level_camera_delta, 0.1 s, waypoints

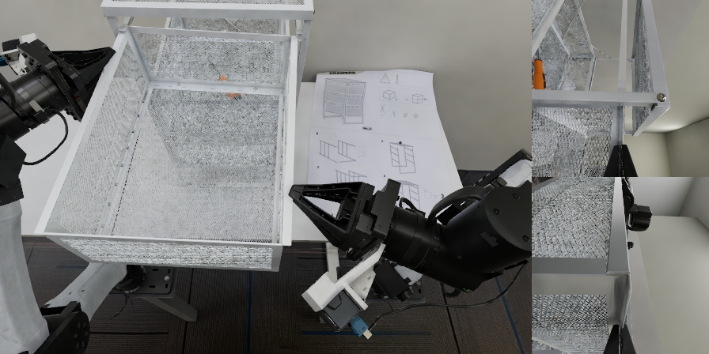R 44 321 160, -91 -3 41, 2 -100 -5, 3. L -226 318 382, 60 5 80, 3 -100 4, 3. Camera 828, 1 87 50, 100 -2 0

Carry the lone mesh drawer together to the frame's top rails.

R505497511501501500497 L502504506498499499497
